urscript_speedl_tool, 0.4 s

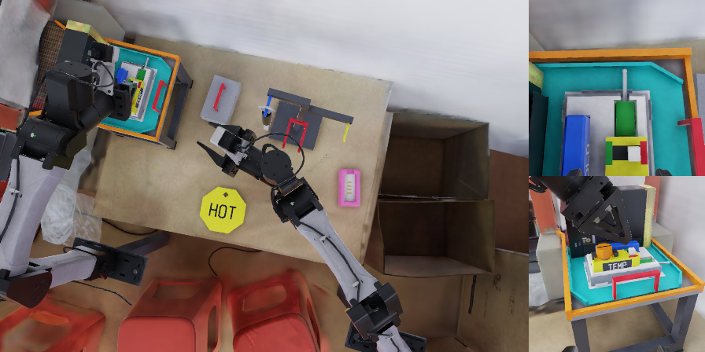R -122 752 133, -86 10 50, 50 0 86, 44. L -310 761 246, 17 76 63, 97 0 -26, 41. Camera 1010, 0 100 6, 100 0 0

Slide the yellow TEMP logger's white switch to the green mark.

speedl(in_tool([0.000, 0.000, 0.000, 0.00, 0.00, 0.00]), a=5) # right
rq_move(134) # right
speedl(in_tool([0.001, -0.004, 0.025, 0.00, 0.00, 0.00]), a=5) # left
rq_move(139) # left
